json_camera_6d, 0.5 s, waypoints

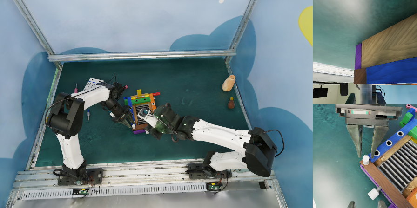R -39 105 873, -64 9 76, 46 -75 48, 24. L -131 106 962, 56 71 43, 54 -71 45, 22. Camera 946, 0 -54 -84
{"right": {"position": [-0.039, 0.105, 0.873], "rotation": [-0.611, -0.656, -0.442, 0.460, -0.750, 0.476], "gripper": 0.024}, "left": {"position": [-0.131, 0.106, 0.962], "rotation": [-0.627, 0.017, 0.779, 0.543, -0.707, 0.453], "gripper": 0.022}}

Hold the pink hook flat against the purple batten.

{"right": {"position": [-0.040, 0.105, 0.873], "rotation": [-0.611, -0.657, -0.441, 0.461, -0.748, 0.477], "gripper": 0.023}, "left": {"position": [-0.148, 0.004, 0.919], "rotation": [-0.372, -0.380, 0.847, 0.733, -0.681, 0.017], "gripper": 0.020}}
